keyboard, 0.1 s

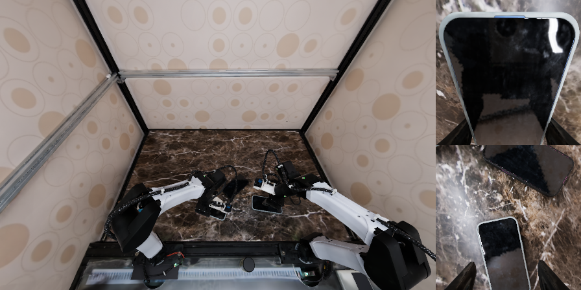R 234 713 278, -37 92 14, 34 -1 94, 69. L -43 758 247, 4 100 -2, -34 0 -94, 74. Camera 798, 0 77 64, 100 -1 0

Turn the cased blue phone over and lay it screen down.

R> a11 r8 w6 i1 j7 z18 L> d6 r6 w7 q4 l7 x41
